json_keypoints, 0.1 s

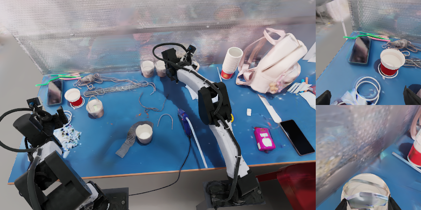R 616 -177 90, 62 -65 -44, -71 -70 2, 47. L 339 461 153, 90 25 -37, 27 -96 1, 88. Camera -95 36 828, 54 -2 -84, -7 -100 -1
{"right": {"points": [541.2, -99.3, 142.7, 639.4, -153.9, 89.1, 591.6, -200.7, 90.7]}, "left": {"points": [231.7, 431.7, 197.7, 353.8, 409.4, 153.8, 324.7, 513.4, 153.0]}}

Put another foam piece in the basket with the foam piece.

{"right": {"points": [541.1, -99.3, 142.8, 638.2, -155.2, 89.3, 592.6, -199.6, 91.0]}, "left": {"points": [231.8, 431.6, 197.9, 353.7, 409.6, 153.9, 324.9, 513.0, 153.1]}}
